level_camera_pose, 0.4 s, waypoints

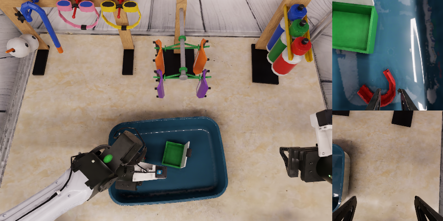R 327 536 90, -5 85 52, 100 1 7, 87. L -74 716 52, 39 92 1, -7 4 -100, 31. Camera 754, 0 94 34, 100 0 0
R582634273495585552600501507087 L481679263539592501493504400031

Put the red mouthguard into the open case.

R582634273495585552600501508088 L481683262538593500493503400031
